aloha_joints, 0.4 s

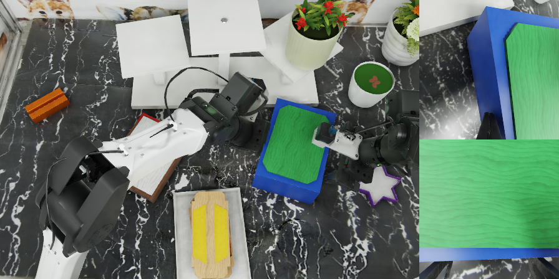R joints -6 95 57 -42 -31 -76, 319 -245 60, 20 50 -84, 95 -30 5, 87. L joints -44 124 94 -27 16 -27, 363 -94 67, 20 -55 -81, -41 -80 44, 0. Camera -17 6 836, 44 1 -90, 2 -100 -1
[-0.766, 2.163, 1.648, -0.477, 0.274, -0.466, 0.00, -0.105, 1.654, 0.998, -0.728, -0.546, -1.331, 0.95]

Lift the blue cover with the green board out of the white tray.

[-0.780, 2.169, 1.614, -0.433, 0.350, -0.451, 0.00, -0.100, 1.668, 0.982, -0.740, -0.587, -1.338, 0.97]
